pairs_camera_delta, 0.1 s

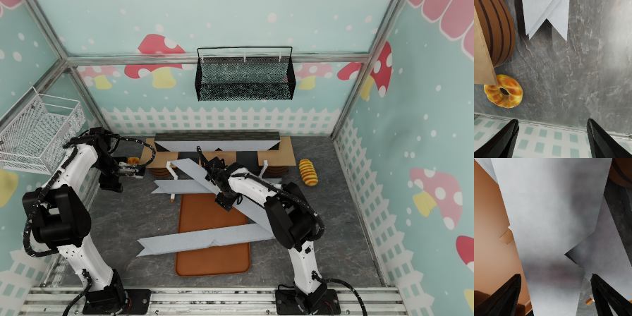R -16 154 950, 7 37 92, 58 -77 27, 78. L -444 84 913, -1 50 87, 1 87 -50, 78. Camera 894, 0 -63 -78

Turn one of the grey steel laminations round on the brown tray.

R: position x=-1 y=+1 z=-1 rotation rx=-0.5 ry=-0.3 rz=+0.3 grip=-24 | L: rotation rx=-0.1 ry=+0.0 rz=+0.0 grip=-1
